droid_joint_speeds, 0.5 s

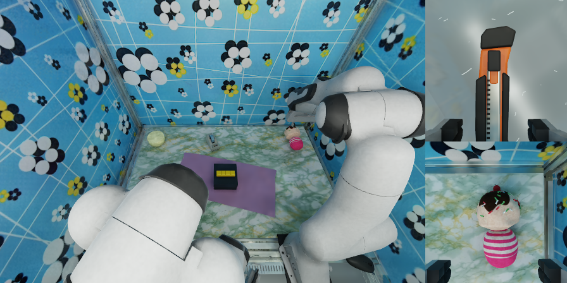R joints 12 23 -25 -115 13 136 24, 589 -431 173, 0 0 -100, 0 -100 0, 78. L joints -114 15 -1 -159 2 175 49, -162 -29 37, -1 0 -100, -85 52 0, 56. Camera -114 66 881, 63 1 -77, 0 -100 -1

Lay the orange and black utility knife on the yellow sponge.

[0.00, 0.00, 0.00, 0.00, 0.00, 0.00, 0.00, 0.00, 0.01, 0.00, -0.01, 0.00, 0.00, 0.00, 0.00, 0.28]
